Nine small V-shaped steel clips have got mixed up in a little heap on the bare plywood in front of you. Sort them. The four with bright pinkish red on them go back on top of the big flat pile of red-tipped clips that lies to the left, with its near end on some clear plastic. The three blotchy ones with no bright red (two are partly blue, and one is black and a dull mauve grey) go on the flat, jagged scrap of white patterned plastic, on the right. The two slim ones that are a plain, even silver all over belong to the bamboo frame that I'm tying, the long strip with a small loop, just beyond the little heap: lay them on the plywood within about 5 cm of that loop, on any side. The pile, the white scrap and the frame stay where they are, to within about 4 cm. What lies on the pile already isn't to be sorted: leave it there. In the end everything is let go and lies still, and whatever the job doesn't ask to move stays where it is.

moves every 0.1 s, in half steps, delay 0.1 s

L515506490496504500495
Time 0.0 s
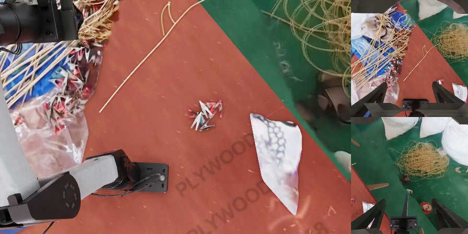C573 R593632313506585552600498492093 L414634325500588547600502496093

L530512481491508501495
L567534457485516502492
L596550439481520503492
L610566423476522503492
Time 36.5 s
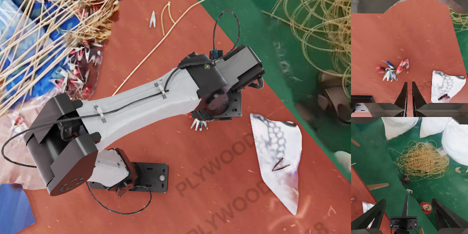C573 R593632313506585552600498492093 L480700290498600499600502498011

L492504495
L496502498
hold
hold
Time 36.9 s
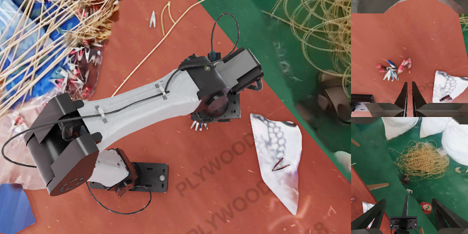C573 R593632313506585552600498492093 L479700289497600498600503499011

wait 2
L500516500
L500534500
L500540500
L496542498
L499526498
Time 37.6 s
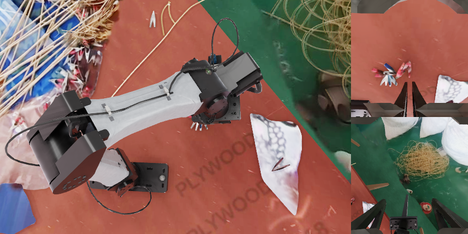C573 R593632313506585552600498492093 L479705289498600498600502499011

L499512498
L501504502
L501504502
L501504502
L501502502
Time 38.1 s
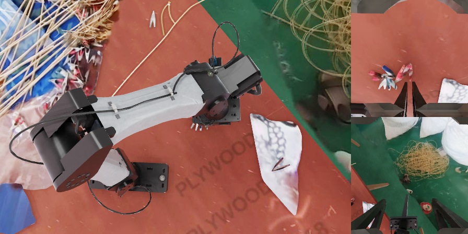C573 R593632313506585552600498492093 L478707289497600498600503499011

L501510502
L501518502
L500518500
L496512498
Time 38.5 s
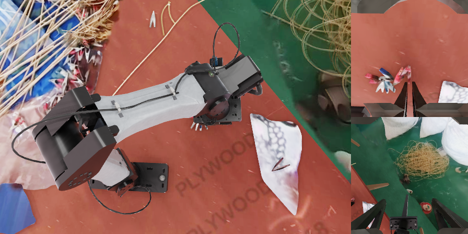C573 R593632313506585552600498492093 L479709289498600498600502499011

L497504499501500502495
L500502500500500500495
L501500502500500500495
hold
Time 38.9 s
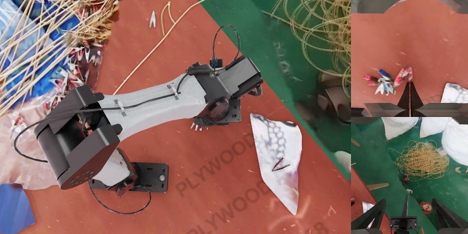C573 R593632313506585552600498492093 L478710289497600498600503499004

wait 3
L513482509504500495506
L524462515506500491500
L523434514506500491500
L524408515507500488500
L512406507505500492500
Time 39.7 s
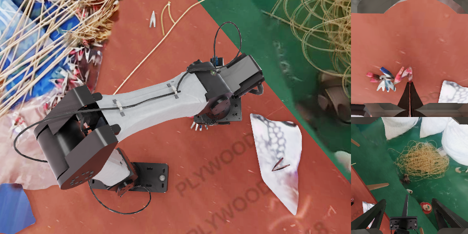C573 R593632313506585552600498492093 L478707289496600497600504499003

L502412503504500495500
L504440502
L512460507505500492500
L515468509506500491500
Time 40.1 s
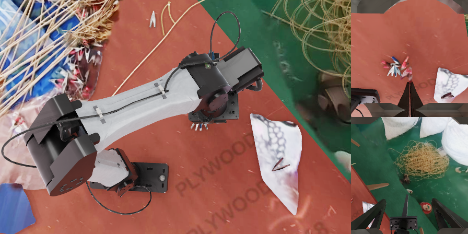C573 R593632313506585552600498492093 L477698288494600496600506499003

L513470509506500491500
L513472509506500491500
L513472509506500491500
L513474509505500492500
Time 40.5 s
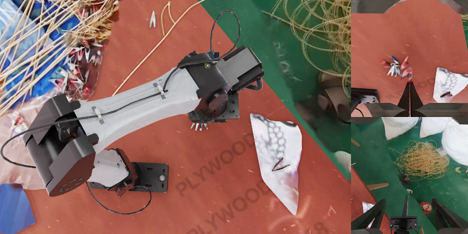C573 R593632313506585552600498492093 L478697288495600497600505499003

L508484505
L504494502
hold
hold
